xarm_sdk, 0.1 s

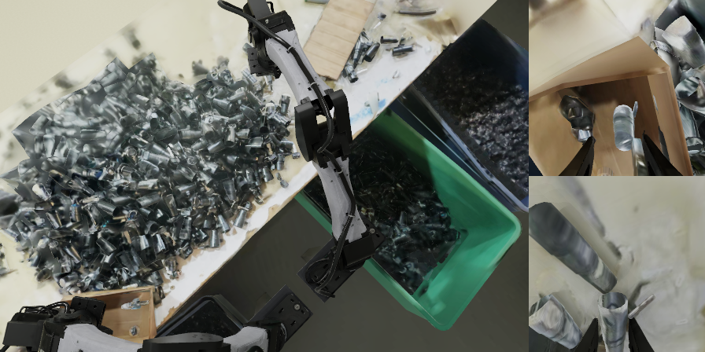R 485 -325 23, 12 -7 -99, -57 -83 -1, 24. L 310 391 61, 17 14 -98, 58 -82 -1, 42. Camera 135 20 993, 15 -14 -98, -69 -72 0
right.set_servo_cartesian([485.0, -325.2, 23.3, -179.5, -8.3, -34.5])
right.set_gripper_position(225)
left.set_servo_cartesian([309.9, 390.9, 60.7, -179.1, -12.3, 35.2])
left.set_gripper_position(388)

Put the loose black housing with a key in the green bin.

right.set_servo_cartesian([483.4, -325.9, 23.2, -180.3, -7.7, -34.0])
right.set_gripper_position(189)
left.set_servo_cartesian([310.1, 391.0, 60.9, -179.2, -12.2, 35.2])
left.set_gripper_position(389)
